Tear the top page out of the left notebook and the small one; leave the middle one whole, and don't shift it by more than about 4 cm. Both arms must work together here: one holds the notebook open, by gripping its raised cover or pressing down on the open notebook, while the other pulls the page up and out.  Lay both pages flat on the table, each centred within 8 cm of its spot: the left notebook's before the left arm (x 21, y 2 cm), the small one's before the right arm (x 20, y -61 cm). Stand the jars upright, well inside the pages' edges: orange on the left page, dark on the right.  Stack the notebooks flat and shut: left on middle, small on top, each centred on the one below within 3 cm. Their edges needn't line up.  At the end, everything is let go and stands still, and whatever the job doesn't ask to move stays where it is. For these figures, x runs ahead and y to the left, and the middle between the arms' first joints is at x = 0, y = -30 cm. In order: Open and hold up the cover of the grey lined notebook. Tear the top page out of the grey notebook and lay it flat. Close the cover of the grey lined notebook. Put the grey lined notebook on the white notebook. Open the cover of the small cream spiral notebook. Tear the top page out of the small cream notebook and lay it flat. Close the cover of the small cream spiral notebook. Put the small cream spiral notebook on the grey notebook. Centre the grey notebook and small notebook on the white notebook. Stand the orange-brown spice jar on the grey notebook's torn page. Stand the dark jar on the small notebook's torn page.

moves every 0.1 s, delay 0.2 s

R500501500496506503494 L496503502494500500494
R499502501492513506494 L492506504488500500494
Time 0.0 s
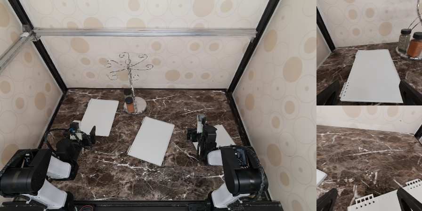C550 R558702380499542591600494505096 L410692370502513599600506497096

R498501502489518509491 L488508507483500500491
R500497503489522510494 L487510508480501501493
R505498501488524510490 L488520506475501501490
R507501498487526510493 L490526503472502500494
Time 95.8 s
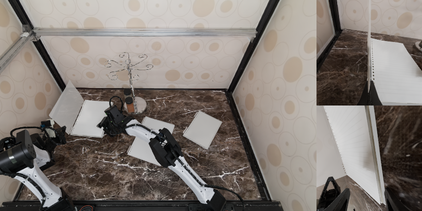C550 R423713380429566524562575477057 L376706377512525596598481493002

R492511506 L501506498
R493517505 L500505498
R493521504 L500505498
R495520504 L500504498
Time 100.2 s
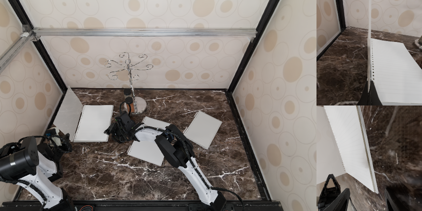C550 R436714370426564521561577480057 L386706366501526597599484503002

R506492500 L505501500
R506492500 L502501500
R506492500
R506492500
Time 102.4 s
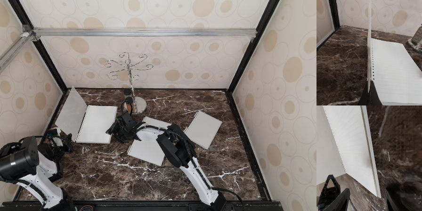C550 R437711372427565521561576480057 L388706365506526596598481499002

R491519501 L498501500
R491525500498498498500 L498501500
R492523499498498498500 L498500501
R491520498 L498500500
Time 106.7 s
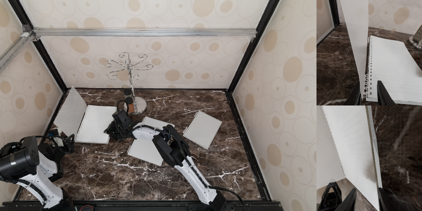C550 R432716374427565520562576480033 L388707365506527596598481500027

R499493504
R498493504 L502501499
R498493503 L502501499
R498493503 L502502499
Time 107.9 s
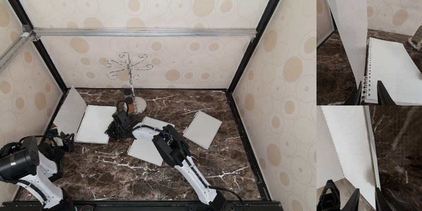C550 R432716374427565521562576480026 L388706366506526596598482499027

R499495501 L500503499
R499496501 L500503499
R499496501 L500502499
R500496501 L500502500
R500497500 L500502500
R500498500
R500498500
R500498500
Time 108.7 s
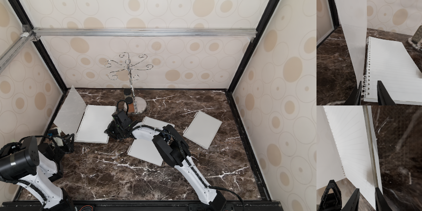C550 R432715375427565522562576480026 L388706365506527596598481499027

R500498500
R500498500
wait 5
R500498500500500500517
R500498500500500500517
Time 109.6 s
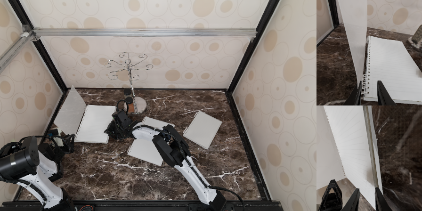C550 R432715375427565522562576481026 L389707365506527596598481499027

R501499500500500500510
hold
hold
hold
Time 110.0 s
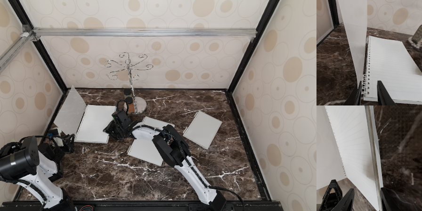C550 R431715375426564522561577481043 L389707365506527596598481499027

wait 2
R501502499
R501503499
R502503499
R502503499
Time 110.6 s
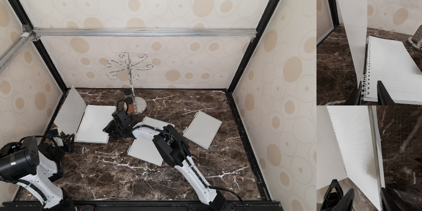C550 R431714375426564522561577481043 L388707365506527596598481499027

R501503499
R502503499
R501503499
R501503499
R501503499
R501503499
R501503499
R501503499499500499510
R501502499499500500510
R501502499499500500506
R501502499
R501502500
R501502500
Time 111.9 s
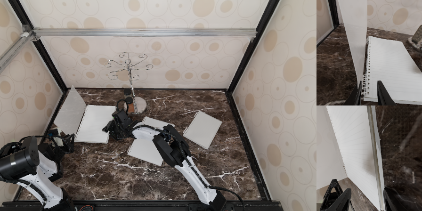C550 R431714375426564522561577481053 L388707365506527596598481499027

R501502500 L500499500500500500473
R500502499 L500500500500500500473
R500502499 L500500500500500500490
R498502497 L504500499
R498502497 L504500499
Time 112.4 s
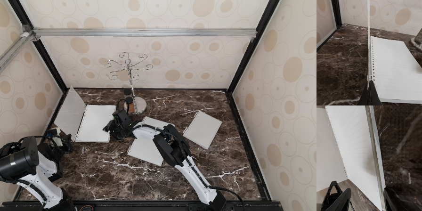C550 R432714376427564522561577480053 L387707365504527596598481501002

R498502497 L503500499
R498502498 L503499500
R498502498 L503500500
R498502498 L503500500
R499502499 L502500500
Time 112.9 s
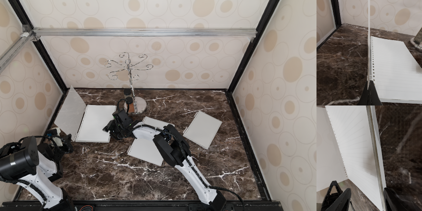C550 R432714375426564522561577480053 L387707365505527596598481501002

R500502500
hold
R500502500
hold
R500502500
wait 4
R500501500500500500492
R500501500500500500492
R499499500500499500488
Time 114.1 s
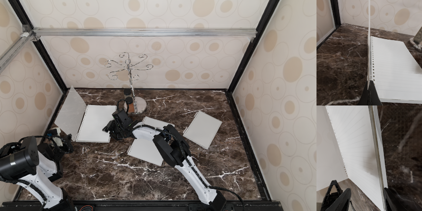C550 R432715375427564522561577480051 L387707365505527596598481500002

R498497501501499500492
R497496501501499501489
R496495501501499501493
R496494502
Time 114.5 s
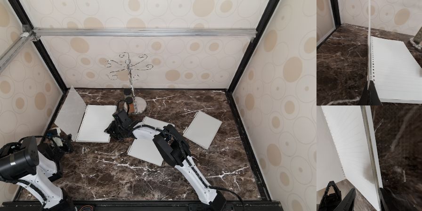C550 R433716375428566521563575479036 L387707365505527596598481500002

R495493502502499502500
R495494502502499502500
R495494501502499502500
R496494501502499502500
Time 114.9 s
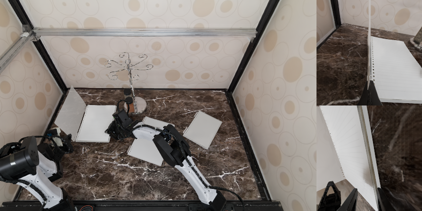C550 R433716375428566521563575479033 L387707365505527596598481501002

R496495501 L502500499
R497495501 L502500499
R497495501 L502500499
R497496500 L502500499
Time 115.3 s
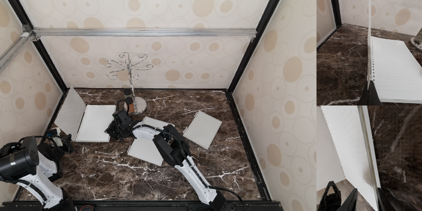C550 R433715375428566521563575480033 L387707365504527596598481501002

R497496500 L502500499
R497496500 L502500499
R497496500 L502500500
R497497500 L502500500
R498497500 L502500500
R498497500 L502500500
R498497500
R498497500 L502500500
R498497500 L502500500
R498498500 L502500500
R498498500 L502500500
R499498500 L502500500
R499498500 L502500500
R499498500 L502500500
L502500500
R499499500500500501510 L503500500
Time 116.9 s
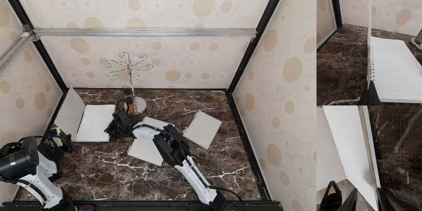C550 R432715375427565522562576480033 L387707365504527596598482501002

R499499500500500501510 L502500500
R500501500500500500517 L502500500
R502503499499501499512 L502500500
R503504499499501498507 L502500500
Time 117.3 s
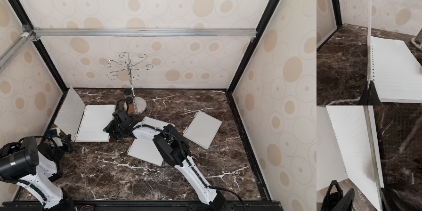C550 R431714375426563522561577482048 L387707365504527596598482501002

R504506499498501497500
R504506499498501497500 L502500500500500500518
R504506499498501498500 L501500500500500500518
R504506499498501498500 L498500500500499501513
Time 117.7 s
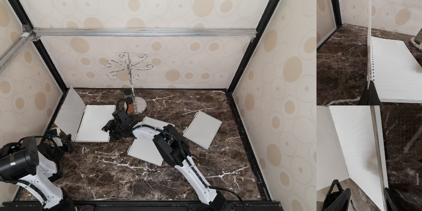C550 R431713375425563522560578482055 L388707365506527596598481499006

R507509500498502496500 L483501500499491503500
R510510503497503496500 L478501501499488504500
R511510503497503496500 L479501501499489504500
R510510503497502496500 L480501501499489504500
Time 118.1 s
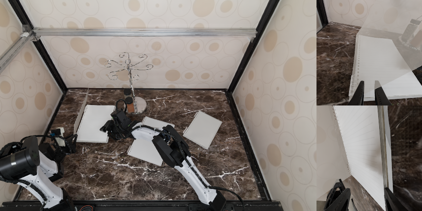C550 R429712374424561521559579484055 L394706365516526595597478490019

R510510503498502496500 L481501501499490504500
R508509501498502496500 L482501501499491503500
R506507501499501497500 L486502501500492503500
R505505501 L490502501500495502500
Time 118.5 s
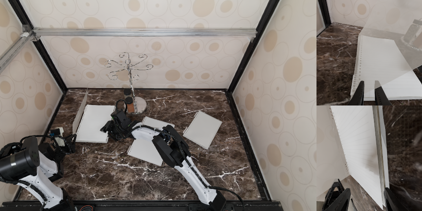C550 R430713373425563520560578482055 L391706365512527596598479494019

R504503502 L494501501500497502500
R503502502 L497501501
R502502501
hold
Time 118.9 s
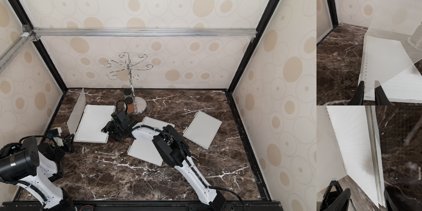C550 R431714374426564520561577481055 L389706365507528596598481499019

hold
hold
hold
L501499501
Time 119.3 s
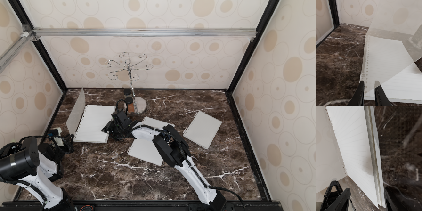C550 R431714374426564520561577481055 L389707365506528596598481499019

hold
R500501499500500499493 L500499501501500500493
R501501499500500499493 L499499501500500500493
L499499500500500499491
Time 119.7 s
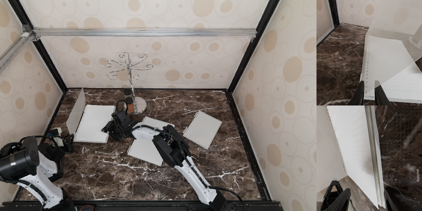C550 R431714374426564521561577481052 L388707365506528596598481499016

L499499500500500499495
hold
hold
hold
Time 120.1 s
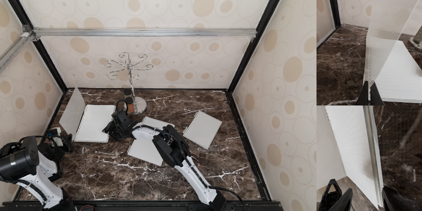C550 R431715374426564521562577481049 L388707365505527596598482500006

hold
L502500500500501499494
L502500500500501499494
L504500500
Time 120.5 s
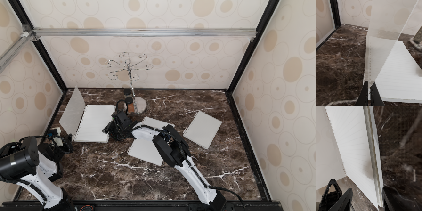C550 R431715374426564521562576481049 L387707365504527596598482501002

L504500500
L504500500
L504500500
L503500500
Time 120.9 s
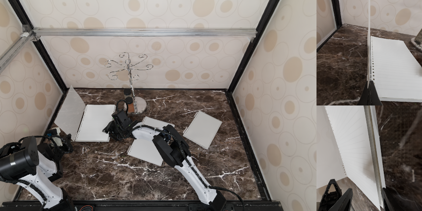C550 R431715374426564521562576481048 L387707365504527596598481501002

L502500499
L502500499
L503500500
L503500500
L502500500
L502500499
L503500500
L503500500
hold
L500500500
L499500499
L498500499
L497500500
L497500501
L498500501
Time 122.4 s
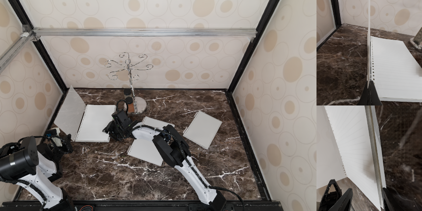C550 R431715374427565521562576481048 L387707365505527596598481500002

hold
hold
hold
L498500501
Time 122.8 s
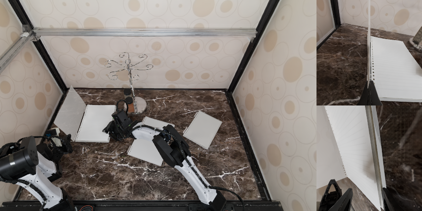C550 R431715374427565521562576481048 L387707365506527596598480499002

L497500501
L497500501
R500499500 L496500501
L496500501
L496499501
L496499501
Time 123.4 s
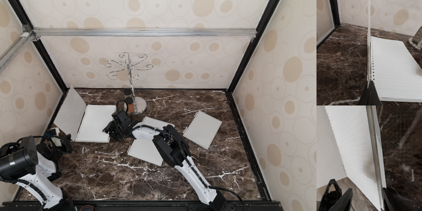C550 R431715374427565521562576481048 L387707365507527596598479498002

L496499500
L496499500
L497500500
L497499500
L497499500
L497499500
L497499500
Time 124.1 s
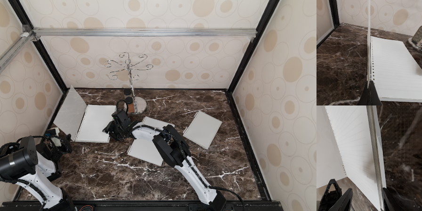C550 R431715374427565521562576481048 L387707365508527596598479498002

L497499501
L497500500
L497499500
R500499500500500501491 L497500500
R500499500500500501491 L497499500
R500498501500500501495 L497499500
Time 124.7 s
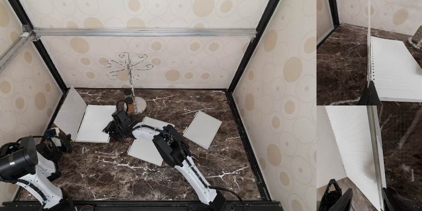C550 R432715374427565521562576481045 L387707365508527596598480498002

R498496501 L497500500
R498496501 L497500500
R498496500 L497500500
R498496501501500501492 L498499500
R498496501501500501492
R497496501501500501490
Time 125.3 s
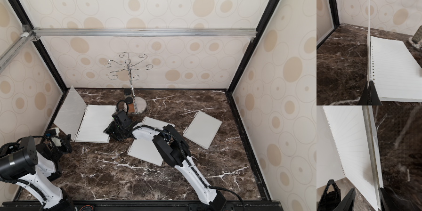C550 R432716374427565521562576481036 L386707365507527596598480498002

R497497502500500501494
R498498501
R498498502
R498498501
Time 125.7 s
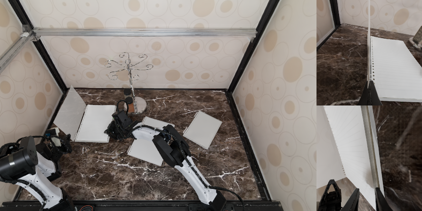C550 R432715374427565521562576481027 L386707365507527596598481499002

R498498501
R498498501
R498498501
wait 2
R500502500
